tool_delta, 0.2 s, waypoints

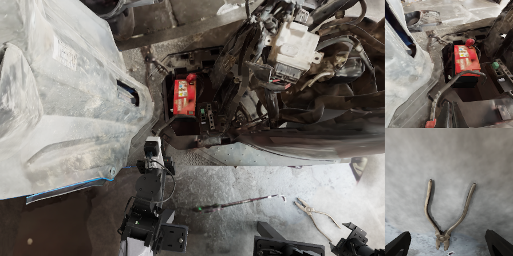R 547 1046 -283, -5 99 14, -58 9 -81, 92. L -134 681 68, 3 44 90, 100 0 -4, 5. Camera 785, -6 98 16, 100 6 0

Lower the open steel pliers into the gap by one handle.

R486525517493490509500 L500500500500500500501
